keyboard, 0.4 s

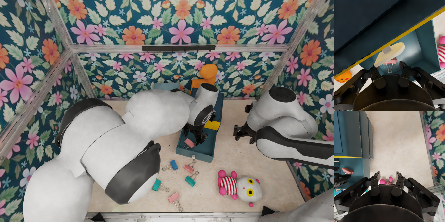R 350 677 401, 4 99 12, 96 0 -29, 51. L 120 764 457, -13 98 -12, 68 0 -73, 62. Camera 889, -1 76 65, 100 1 0

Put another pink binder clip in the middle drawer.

L> a4 r56 s13 e4 l1
